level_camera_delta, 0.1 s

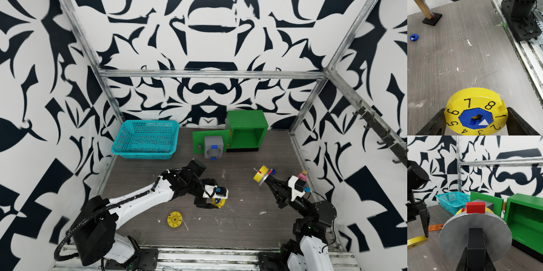R 266 617 295, -73 -6 69, 69 -4 72, 14. L 65 710 260, 75 66 -9, -24 14 -96, 67. Camera 873, 1 76 65, 100 -1 0

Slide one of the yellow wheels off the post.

R560502513496533503486 L528553506517504545495
